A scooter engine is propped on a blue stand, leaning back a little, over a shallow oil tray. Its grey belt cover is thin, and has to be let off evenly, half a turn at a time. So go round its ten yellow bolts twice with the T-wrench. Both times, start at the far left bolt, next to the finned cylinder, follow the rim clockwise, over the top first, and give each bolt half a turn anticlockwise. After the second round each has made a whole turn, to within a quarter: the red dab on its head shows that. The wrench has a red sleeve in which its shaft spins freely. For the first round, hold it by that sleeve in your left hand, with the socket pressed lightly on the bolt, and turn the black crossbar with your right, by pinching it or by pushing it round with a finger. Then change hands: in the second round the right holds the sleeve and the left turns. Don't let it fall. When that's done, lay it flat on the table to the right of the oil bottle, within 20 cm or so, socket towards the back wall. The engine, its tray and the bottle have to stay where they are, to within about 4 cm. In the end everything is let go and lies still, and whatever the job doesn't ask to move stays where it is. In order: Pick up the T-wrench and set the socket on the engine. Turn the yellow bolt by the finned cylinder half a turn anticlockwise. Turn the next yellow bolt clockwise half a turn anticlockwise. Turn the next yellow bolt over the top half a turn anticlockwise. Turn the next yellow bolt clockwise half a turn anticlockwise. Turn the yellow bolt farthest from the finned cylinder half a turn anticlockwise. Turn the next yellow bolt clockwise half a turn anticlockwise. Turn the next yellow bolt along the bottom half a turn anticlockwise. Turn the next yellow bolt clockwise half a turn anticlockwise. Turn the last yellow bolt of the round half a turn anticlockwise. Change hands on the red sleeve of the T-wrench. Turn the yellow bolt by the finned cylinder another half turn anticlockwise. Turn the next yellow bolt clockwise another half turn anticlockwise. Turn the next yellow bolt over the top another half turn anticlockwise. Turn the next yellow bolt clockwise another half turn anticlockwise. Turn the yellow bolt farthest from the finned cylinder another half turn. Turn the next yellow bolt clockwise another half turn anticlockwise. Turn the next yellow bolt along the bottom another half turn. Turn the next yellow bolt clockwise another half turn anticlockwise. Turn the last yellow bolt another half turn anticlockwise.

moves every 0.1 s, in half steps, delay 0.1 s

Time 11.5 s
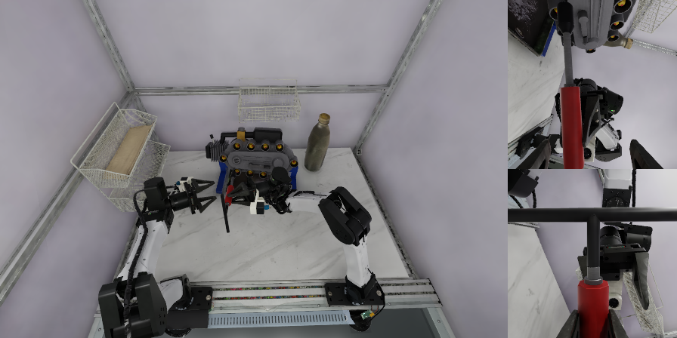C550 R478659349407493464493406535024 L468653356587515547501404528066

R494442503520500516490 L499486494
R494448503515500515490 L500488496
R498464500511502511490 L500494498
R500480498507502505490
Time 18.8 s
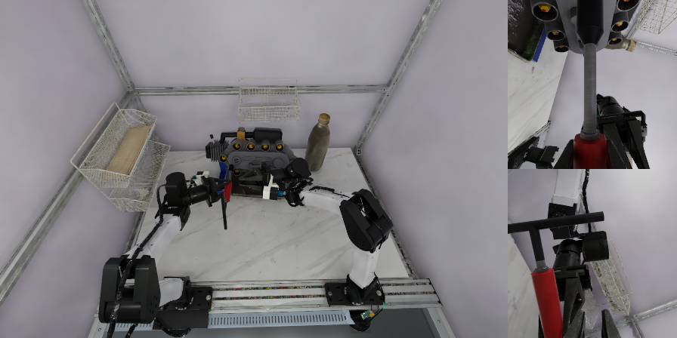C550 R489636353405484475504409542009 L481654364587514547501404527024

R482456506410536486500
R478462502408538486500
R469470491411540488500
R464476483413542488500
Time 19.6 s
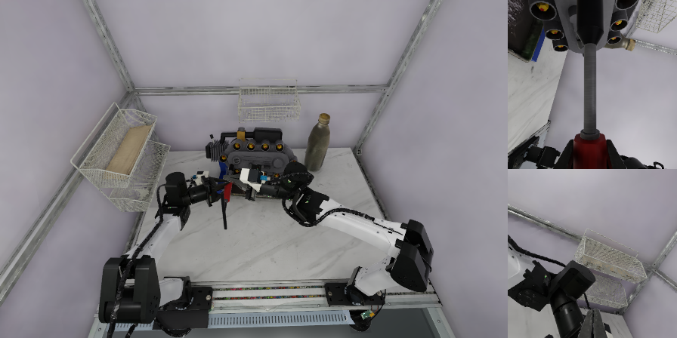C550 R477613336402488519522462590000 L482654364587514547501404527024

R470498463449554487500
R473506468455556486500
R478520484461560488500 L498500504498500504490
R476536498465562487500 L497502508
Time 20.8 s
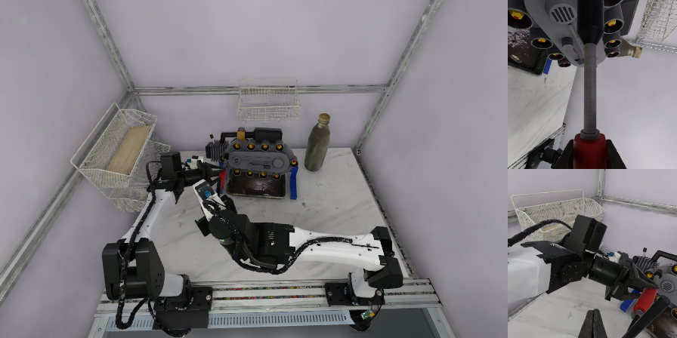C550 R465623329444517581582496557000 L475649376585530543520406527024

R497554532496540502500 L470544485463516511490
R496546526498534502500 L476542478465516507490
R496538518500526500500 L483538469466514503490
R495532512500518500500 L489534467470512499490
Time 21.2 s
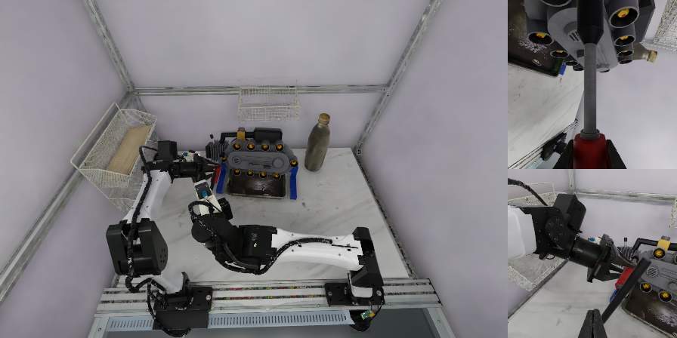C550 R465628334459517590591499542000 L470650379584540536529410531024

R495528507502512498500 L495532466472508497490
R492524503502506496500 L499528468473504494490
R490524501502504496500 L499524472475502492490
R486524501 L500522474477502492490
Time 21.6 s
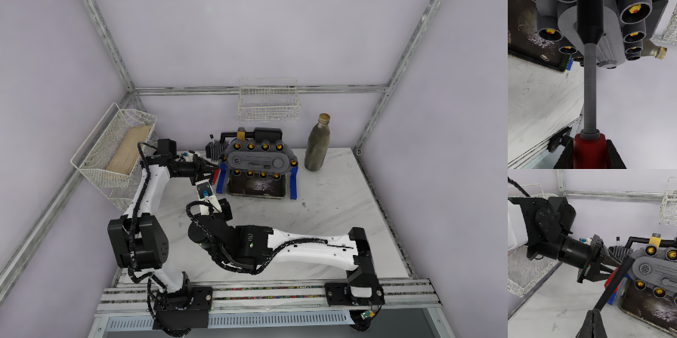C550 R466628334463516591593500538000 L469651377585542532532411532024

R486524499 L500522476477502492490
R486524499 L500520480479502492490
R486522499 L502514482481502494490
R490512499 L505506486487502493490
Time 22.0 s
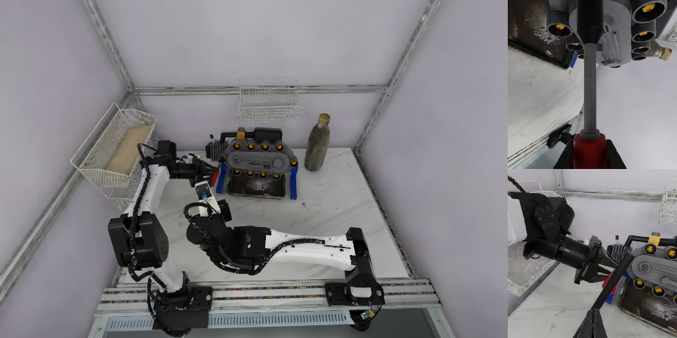C550 R465630335464517592593498537000 L469654376585544530531413537024

L505498488493502495490
R500494500 L505494493
R500494500 L504496496
R500496500 L502496498
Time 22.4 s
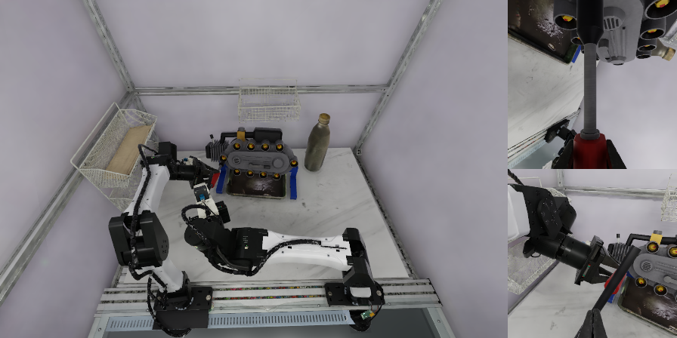C550 R464632334464517592593498537000 L469654375586543528530414541024

hold
hold
hold
hold
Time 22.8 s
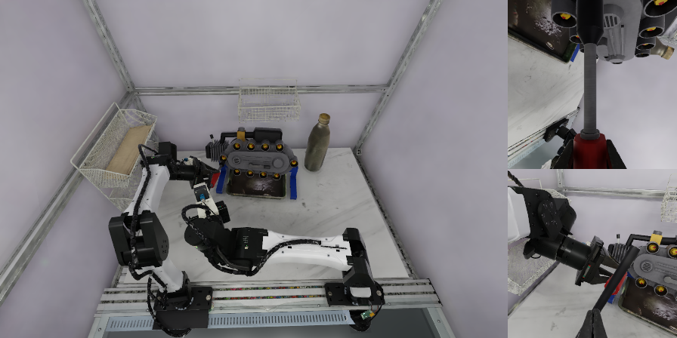C550 R464631334464517592593498537000 L469654374586543528530414541024

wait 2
R505500510 L496498502506502499490
R508502521 L492498505512506499490
R511502531 L493502513510506499490
R511504537 L496506520504504498490
R511508531 L498510526500502500490
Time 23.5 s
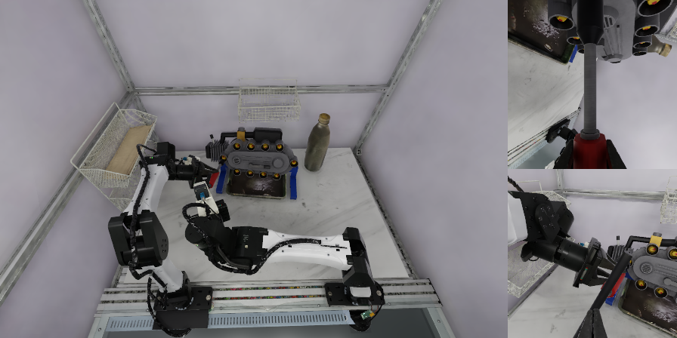C550 R464631337464516592593498536000 L468654375587541528530412537024

R508506517 L499510528498500502490
R504504504 L500504520
R504504500 L499502514
R506504499 L501502508
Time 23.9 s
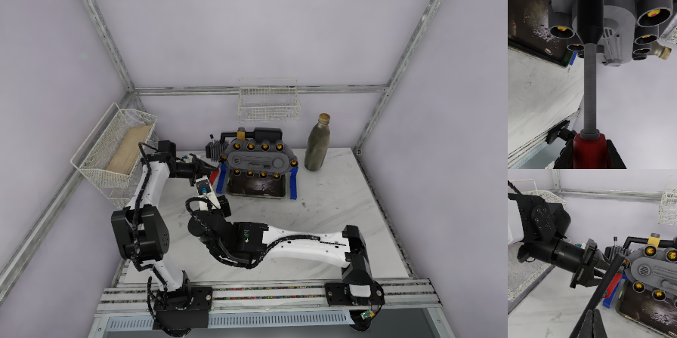C550 R465631339465516592593498536000 L468655378587541528530412537024

R506504501 L501504506
R508500501 L501504506
R508488501 L501504506
R508484503 L501506506
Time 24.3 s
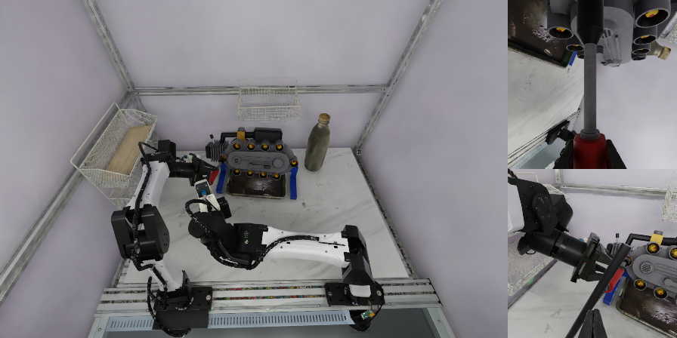C550 R464634339463517591592496538000 L468654379587541528530412537024

R506486503 L500506504
R504496502 L502506502
hold
hold
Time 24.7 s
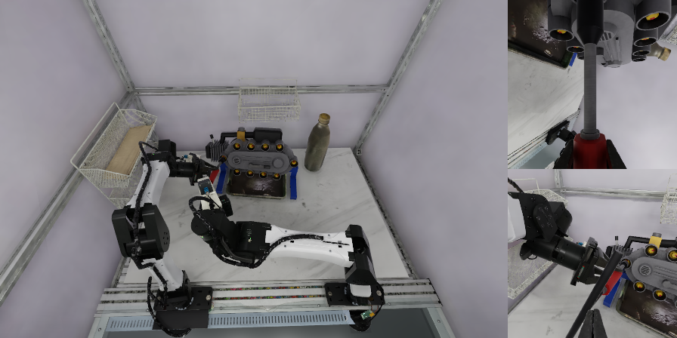C550 R465631339463517591593498538000 L468655379587541527530412538024

hold
hold
hold
hold
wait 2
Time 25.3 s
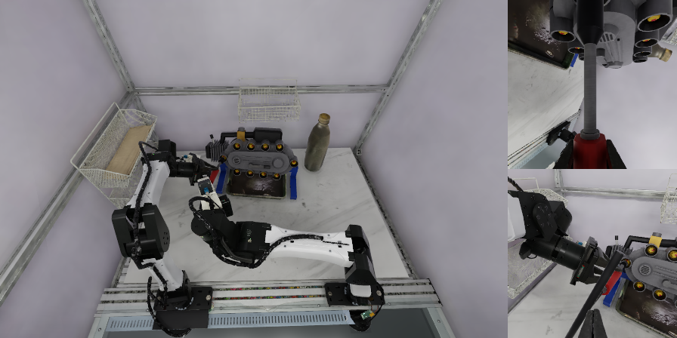C550 R465632339463517591593498538000 L467655379587542528530413538024

hold
L500500504
L501500508
L499502512
L501504514
L501506514
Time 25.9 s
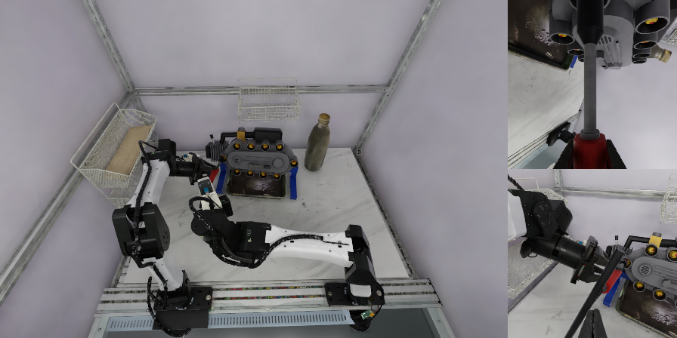C550 R465632339463517591593498538000 L467655380586542528530413538024

L501506514
L501504510
L503502506
L502500504
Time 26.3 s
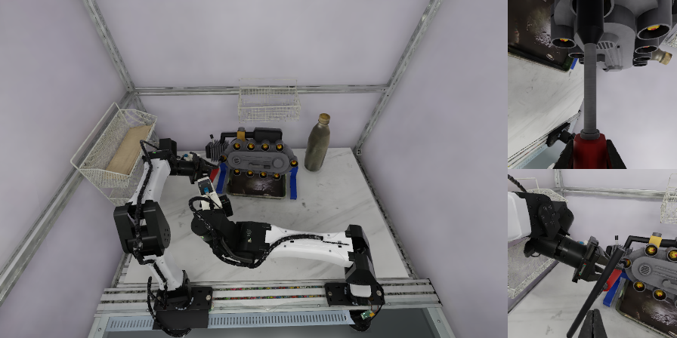C550 R465632339463517591593498538000 L467656381586542528530413538024

L502500504
L502500504
L502500504
hold
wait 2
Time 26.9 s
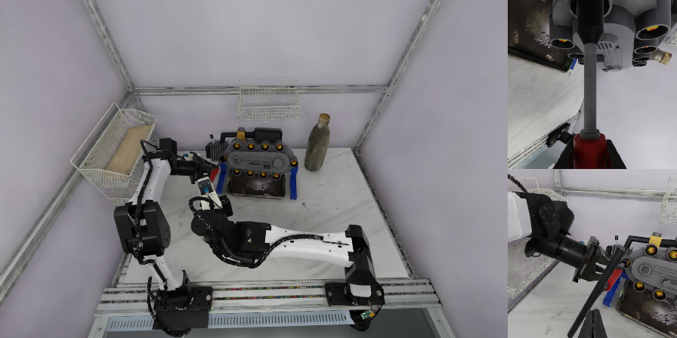C550 R465632339463517591593498538000 L467656382586542528530413538024

hold
hold
R544516520 L503508510498502500490
R588532536 L506512520
R568526562 L500514526502502504490
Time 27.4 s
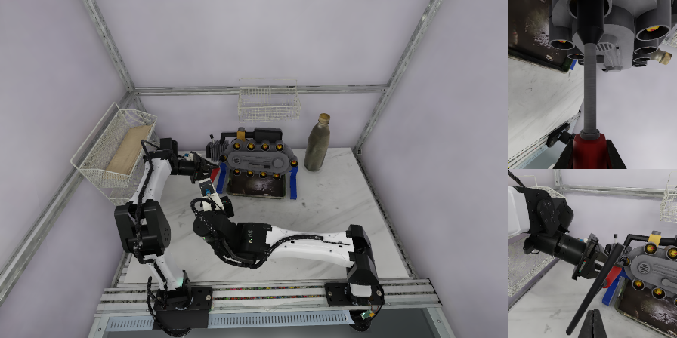C550 R469636340464518592593495537000 L468657383587542527530413538024

R519490581501498510500 L494512527507500505490
R467474581501494514500 L494510523507498507490
R449490577501492508500 L494508517507498507490
R439488558500490504500 L494508517507498507490
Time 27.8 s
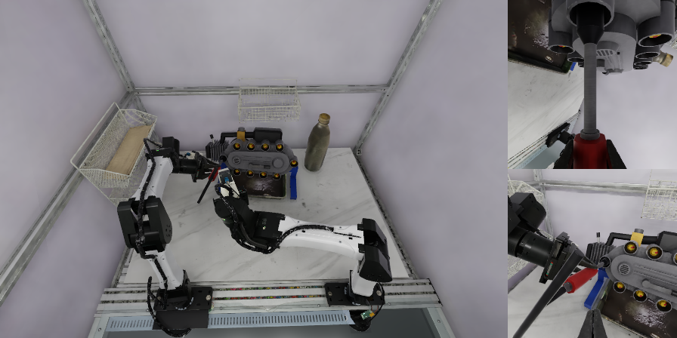C550 R476636354467517593594498534000 L468657384587542526530413539024

R439478540500490500500 L494508517507498507490
R426464525500490500500 L494508517507498507490
R413460518498492498500 L494508517507498507490
R401490513498494496500 L494508517509498505490
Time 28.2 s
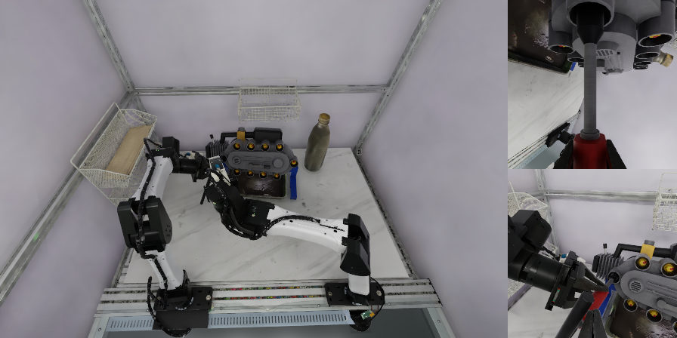C550 R466629360465514593594500535000 L468657384587542526530413539024

R394522504495494492500 L494508517509498505490
R401564493495494488500 L494510517509498505490
R403586477495494486500 L494508517509498505490
R422608463495494486500 L494508517509498505490
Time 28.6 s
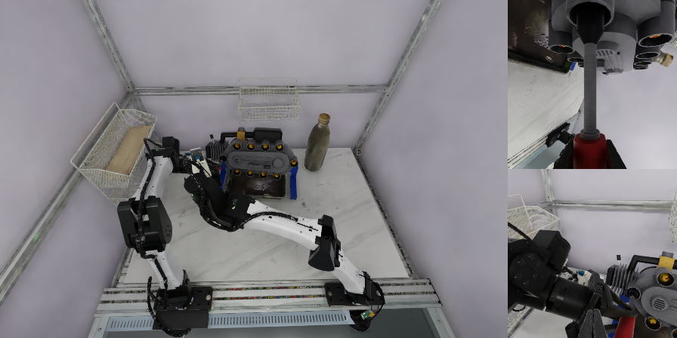C550 R453630362465513593594501535000 L468657384587542526530413539024

R438620458495494488500 L494508517509498505490
R470626457495496490500 L495506509506500503490
R492626459495498494500 L496502502504500502490
R521598468 L496502502
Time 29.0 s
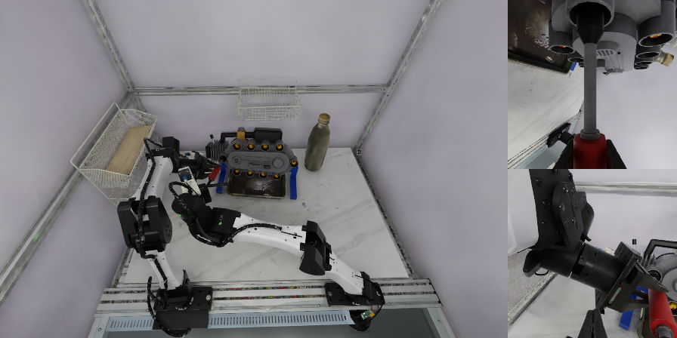C550 R445649353463517591592495539000 L468658384587543526531413538024

R543552482 L496502502
R548500502501506512500
R541466508501506516500
R520434496504506518500 L500500498500500498490
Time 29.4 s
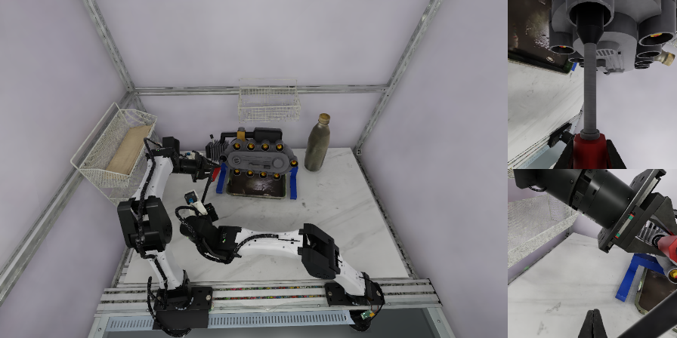C550 R450662349463521590591490540000 L468658384587543526531413538024

R506420483504504518500 L501498492
R522400454503506516500 L502492480498500496490
R542380430503506516500 L503488466
R566350434504506518500 L502484456
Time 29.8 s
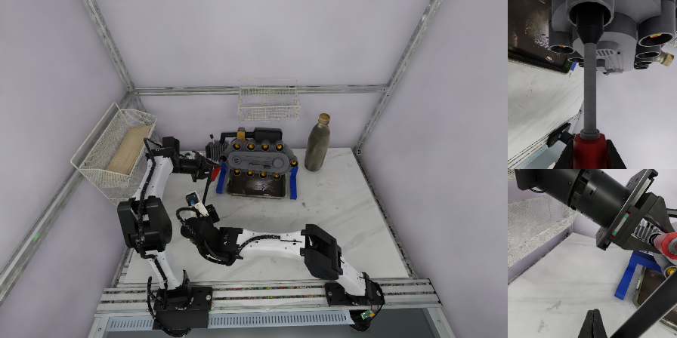C550 R451660346463521591591491539000 L468657384587542526531413538024

R586342454501504516500 L505480445
R585374486501506506500 L503476445498500496490
R573414509498506498500 L501478450498498498490
R541466512497504492500 L502478458
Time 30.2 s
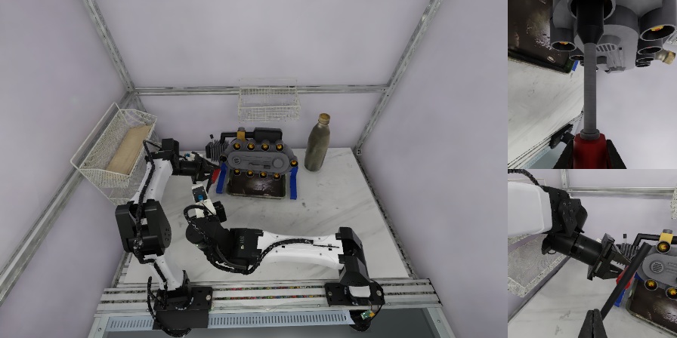C550 R462633337461515591592501539000 L468657382586543527532412536024

R519496510497502490500 L501480466495500494490
R509500505497502494500 L501482468493500495490
R504494504 L503482466493500493490
R504492504 L503482466493500493490
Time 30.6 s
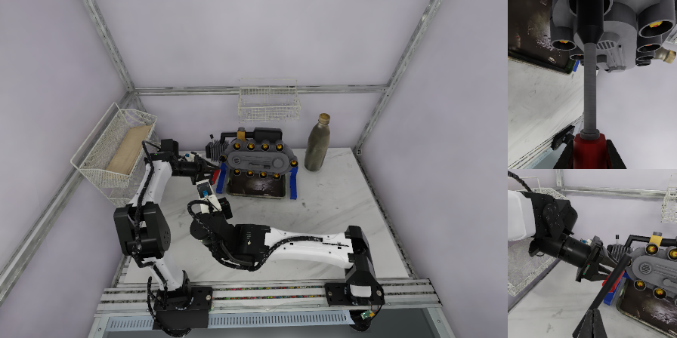C550 R465633338463517591593497538000 L468657381585544529533412535024

R504488504 L503482470493500493490
R502488504 L502484478493502493490
R502490504 L503492486493502493490
R500494502 L503496492495502494490
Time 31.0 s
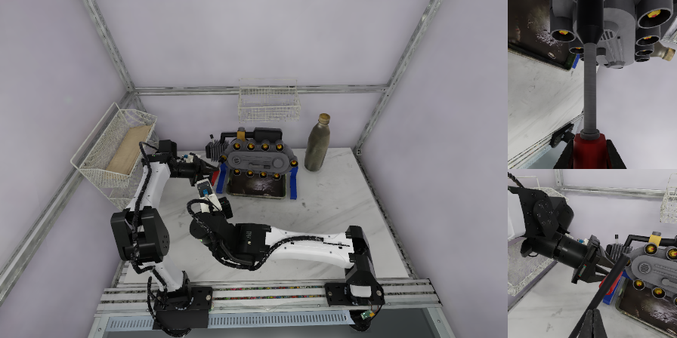C550 R466631338463517591593497538000 L468655378585544529532413537024

L504496498
L504496500
hold
hold
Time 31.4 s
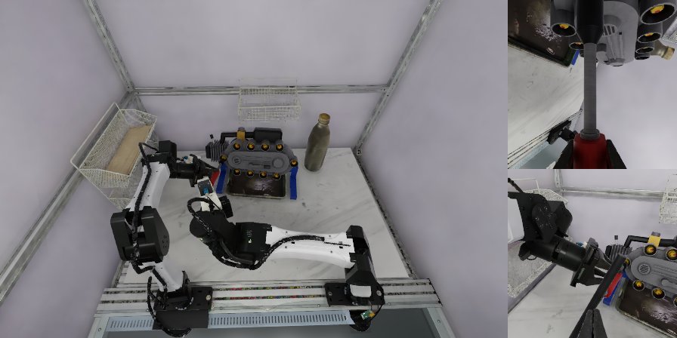C550 R466631338464517592593498537000 L468655377586542527531413538024

hold
hold
hold
R515488509 L504496502496496502490
R530474515498500498500 L506492501490492505490
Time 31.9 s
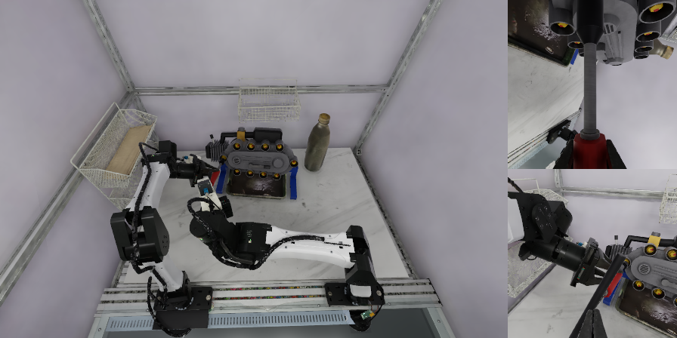C550 R466631338464517592593498537000 L469655377587542527530413538024

R559446529 L531468509488492505490
R582418535494498499500 L552442519491492509490
R583408531494496501500 L573418531499496510490
R572416521494494501500 L580414539503498508490
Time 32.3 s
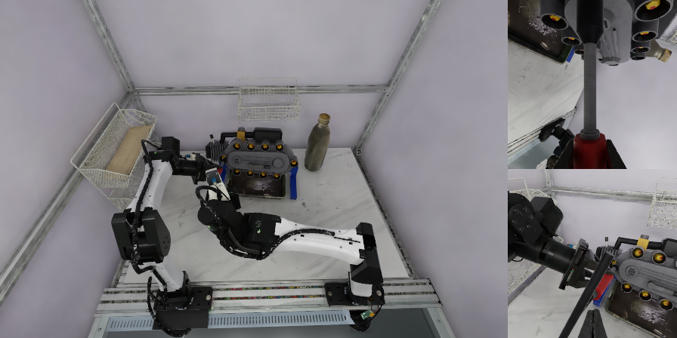C550 R476622345467519592594497534000 L476647378586543526530414541024

R539458506496492498500 L550456542503498508490
R512496497495490492500 L522502544499496508490
R495516492497492492500 L504534540495496509490
R493516493497492492500 L495534535497496508490
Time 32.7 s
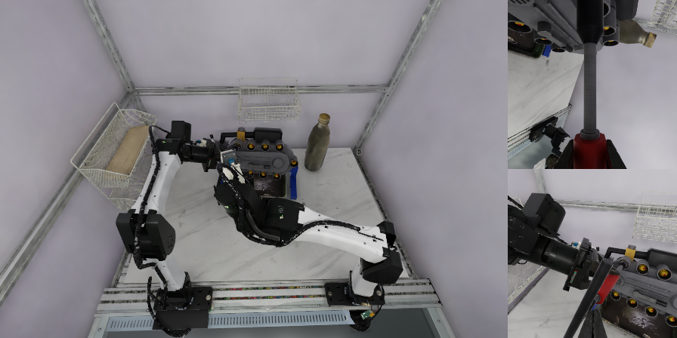C550 R481615346466520592594499535000 L484639381588541524531412537024

R493512495497494494500 L496520526501496508490
R493512495498494496500 L496508522505496508490
R496510496 L496504520507496507490
R498506496 L496506520507496507490
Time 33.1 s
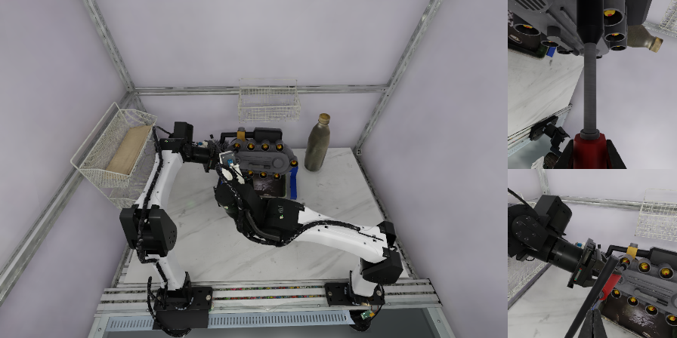C550 R481616346464521591593499537000 L484640382588542523531413539024

R500506498 L496508520507496507490
L496508518505496508490
L495508516505496508490
R502494500 L497506512505498506490
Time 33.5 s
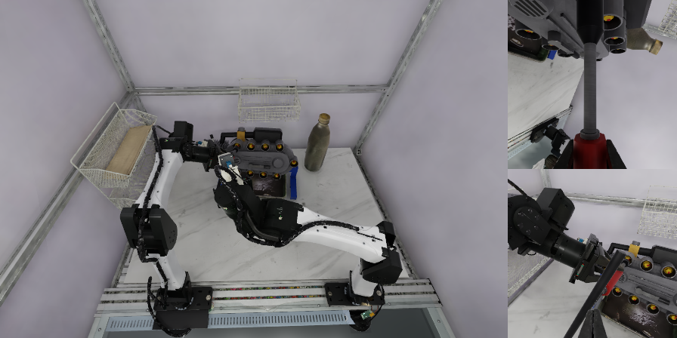C550 R480618346464522591593497538000 L483641383587543524532414539024

R504492500 L501502506
R504492500
R502494500 L502496502
R500496500
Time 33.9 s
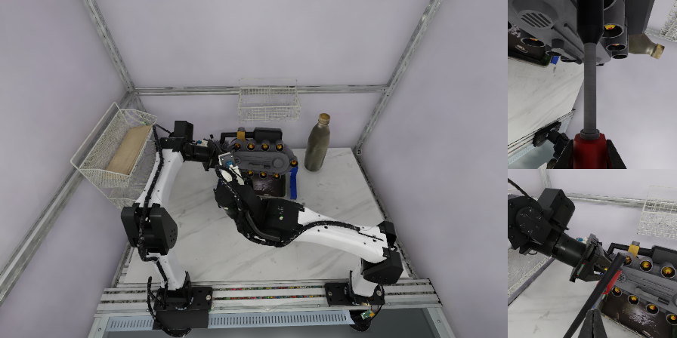C550 R481617346464522591593498538000 L483642385586545526533414538024

hold
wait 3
L502500502
L505498506
L505498508
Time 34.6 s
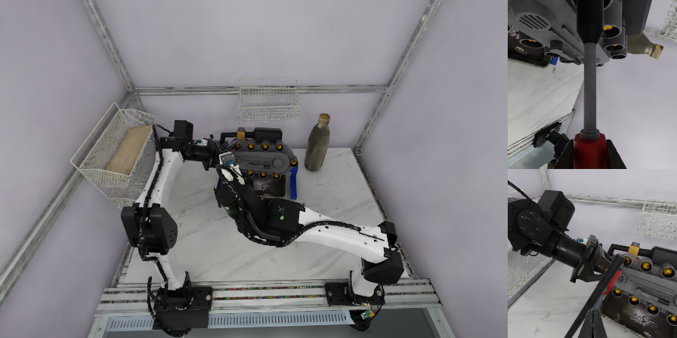C550 R481616346463521591593498538000 L483641385586544526534414537024

L505500510
L505502510
L505504510
L503504508
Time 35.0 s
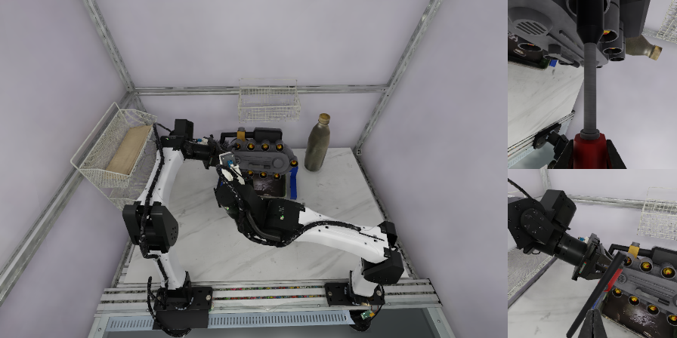C550 R481616346463521591593498538000 L483641387586544526534413537024

L503506508
L503506508
L503506506
L503506508
L503506508
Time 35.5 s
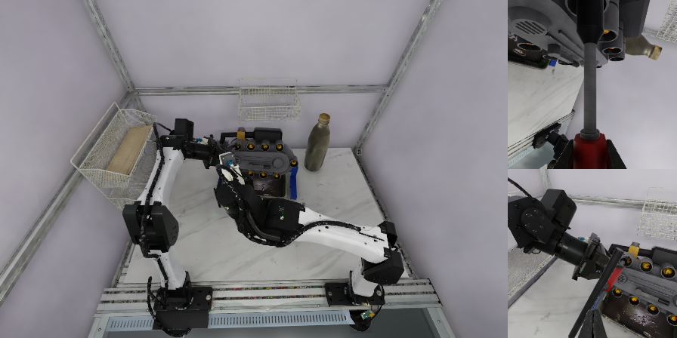C550 R481616346463521591593498538000 L483641387586544526534413537024

L503506506
L503506506
L501506506
L501506506
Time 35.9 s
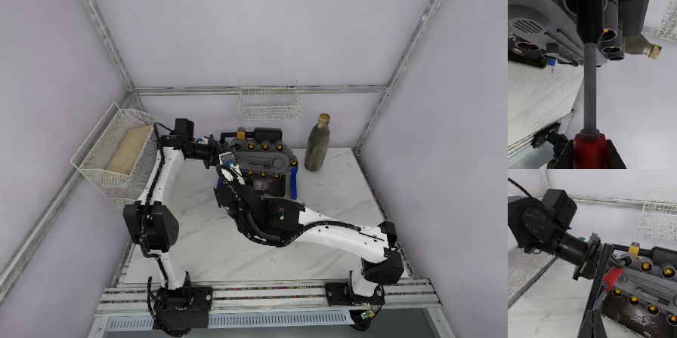C550 R481616346463521591593498538000 L483641387586544525533413537024

L499506506
L496496498
L495490490
L497490490
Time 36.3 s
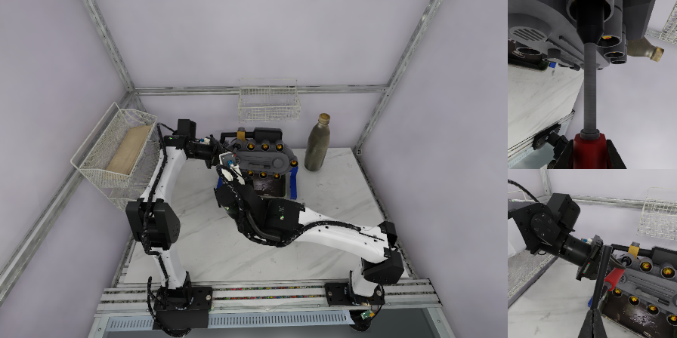C550 R481616346464521591593498538000 L484643388586544525533414538024

R538508521 L502500498
R576516541 L505508508498502500490
R562516565 L501510516500500504490
R525490576503498508500 L496512526505496506490
R477480572503492512500 L494514527505496506490
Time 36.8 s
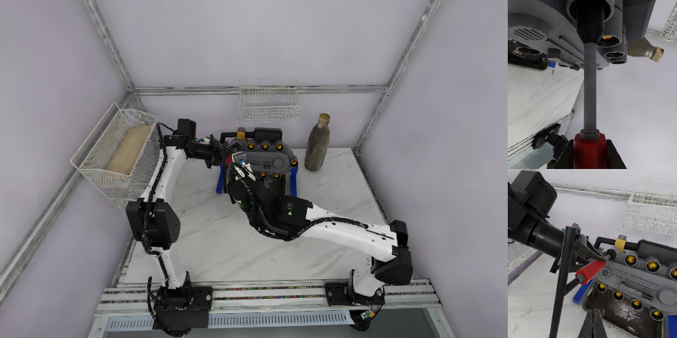C550 R491621355469523592594496533000 L484643389586544525533414538024

R454496570501490506500 L494514525507496505490
R439490554500490504500 L494514525507496505490
R437476536500490502500 L494514525507498505490
R423466515500490502500 L494514525507498505490
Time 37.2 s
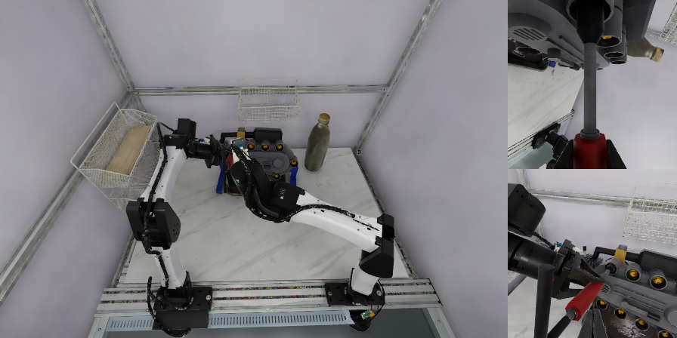C550 R484621366467521592594498534000 L484643389586544525533414538024

R416470508500492500500 L496514524507498505490
R407506496498494496500 L496514524507498505490
R404546485495494492500 L496514522507498505490
R419582473495496488500 L495510516504498504490
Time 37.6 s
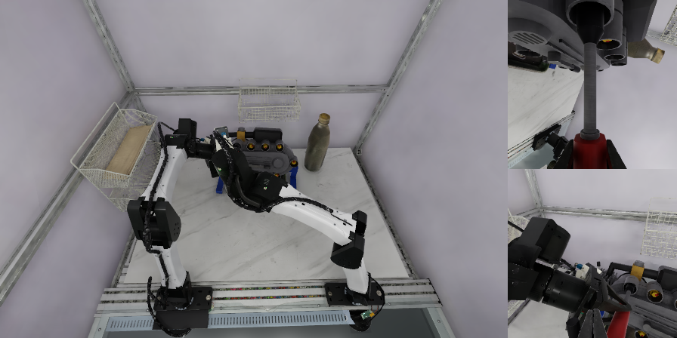C550 R472615368465518592594501535000 L484643389586545525534414538024

R431596466495496490500 L497508516504498504490
R456606460495496492500 L497508516504498504490
R472616458496498496500 L497508516504498504490
R506612457 L495508516504498504490
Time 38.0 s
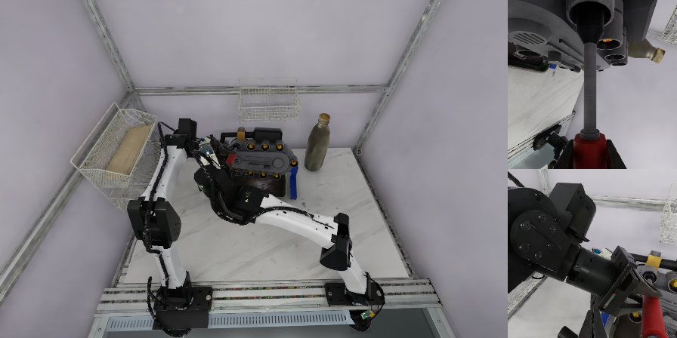C550 R462631361464521591593496538000 L484644389586545525534414537024

R539582462 L497508516
R578536477501504510500 L499504508502498500490
R597496485503506516500 L500502502500500500490
R594456493506506522500
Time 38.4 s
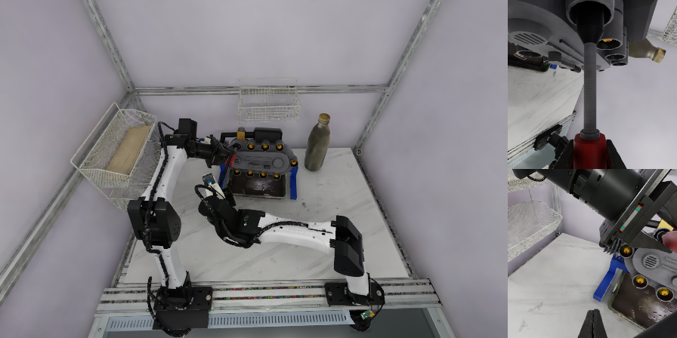C550 R469651353464527589591490540000 L484644389586545525535414537024

R585440502504506522500
R561442510504504518500
R548448516503504514500 L500504502
R522452494503504514500 L500502496500500498490
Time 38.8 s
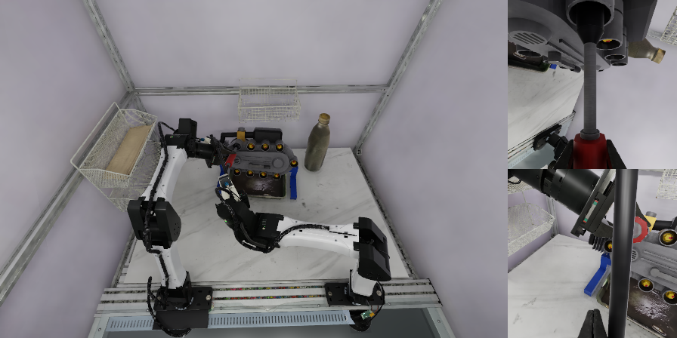C550 R478647353464525590592493539000 L485643389586545525534414538024

R501456470503502514500 L501500492498502498490
R507446441503502510500 L502496478498502496490
R519428418503502510500 L503490466495504494490
R526382437501502508500 L502486456497504494490
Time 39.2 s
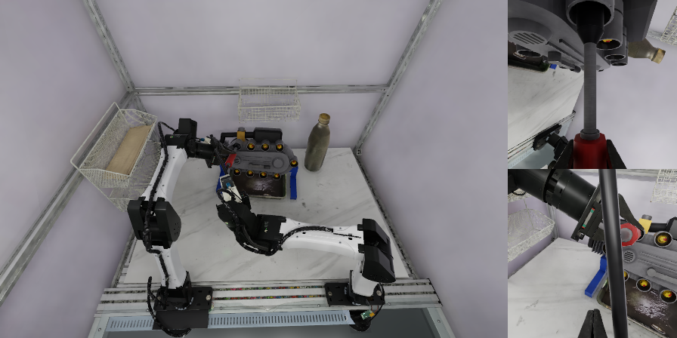C550 R477644346463523590592493539000 L485644389586545525534414537024

R535342471501504510500 L501482446495504494490
R535338505501506508500 L499480446496502496490
R536368519500506502500 L497476446496500496490
R530434515497504494500 L497476450494500497490
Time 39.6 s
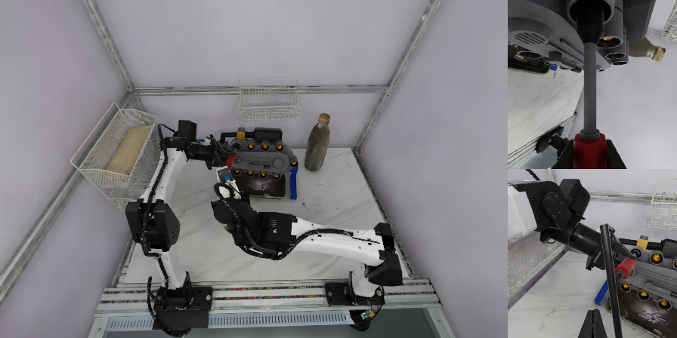C550 R478621342461518590592501539000 L484644388586545526535413535024

R517488510497502488500 L498476456494502497490
R504526504494500482500 L500478460491502495490
R500528504497500486500 L500478460491502495490
R498520504497500490500 L500478460491502495490
